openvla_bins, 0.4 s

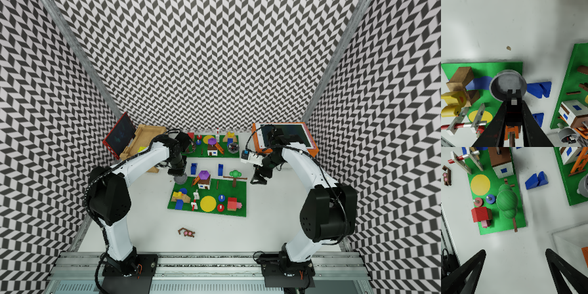R 153 120 730, -42 54 73, 29 -68 67, 91. L -200 126 801, -5 55 83, 12 -82 56, 20. Camera 795, -1 -64 -77

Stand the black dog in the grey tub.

128 128 128 128 128 128 252 128 128 128 127 127 128 22
